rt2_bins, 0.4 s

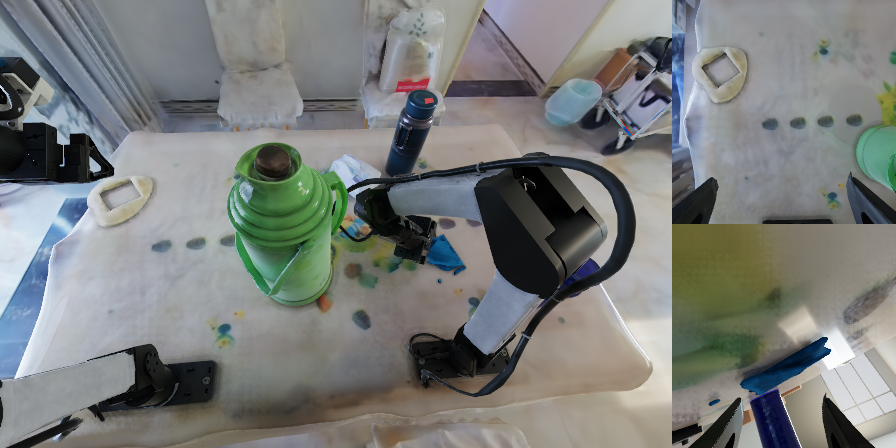R 243 -284 41, 5 -69 -72, 84 -37 40, 54. L 270 339 313, 48 -1 -88, -1 -100 1, 92. Camera -26 -9 621, 51 -8 -86, -8 -100 4

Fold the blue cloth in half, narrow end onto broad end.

0 129 142 168 173 126 127 89 128 128 128 128 128 128 0
